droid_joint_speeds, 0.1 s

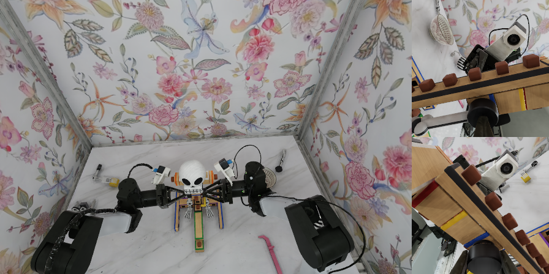R joints 17 104 49 43 -73 27, 332 -36 178, 0 100 -7, 78 -4 -62, 31. L joints -16 106 44 63 70 -75, 332 44 177, 7 -100 0, -26 -2 97, 0. Camera -60 -28 866, 70 -3 -72, -6 -100 -2

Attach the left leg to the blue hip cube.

[0.03, -0.01, -0.01, 0.01, 0.03, 0.01, 1.00, -0.03, -0.01, -0.01, 0.00, -0.03, 0.00, 1.00]
